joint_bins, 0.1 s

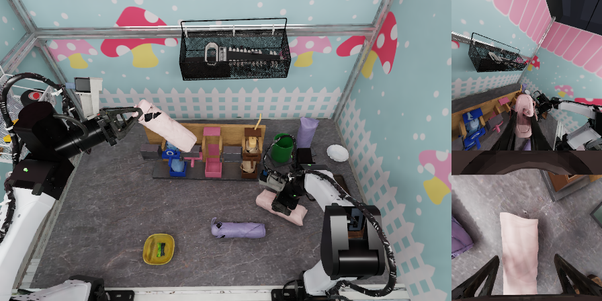R joints 0 89 56 -43 -15 -61, 309 -261 57, 21 25 -94, 88 -48 6, 88. L joints -9 68 78 -11 44 -27, 330 135 454, 61 -79 -1, -70 -54 47, 18. Camera -116 -70 882, 61 0 -79, -1 -100 0

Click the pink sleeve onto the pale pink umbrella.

129 129 127 130 128 129 234 128 128 127 129 128 128 0
